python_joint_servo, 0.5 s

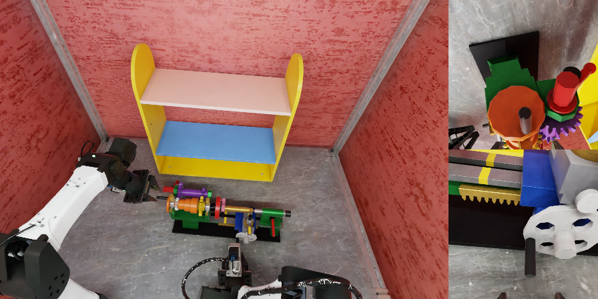R joints 80 100 33 -10 67 68, 196 -89 52, 92 -8 -38, -3 -99 14, 34. L joints -7 92 82 -65 24 -94, 331 192 194, 19 -44 -88, 97 -7 24, 35. Camera -60 -33 882, 66 0 -75, 4 -100 3
right.servo_j([1.395, 1.742, 0.574, -0.181, 1.165, 1.186])
right.gripper.move(0.034)
left.servo_j([-0.128, 1.603, 1.434, -1.126, 0.424, -1.634])
left.gripper.move(0.035)

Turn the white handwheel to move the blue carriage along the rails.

right.servo_j([1.393, 1.754, 0.584, -0.204, 1.180, 1.203])
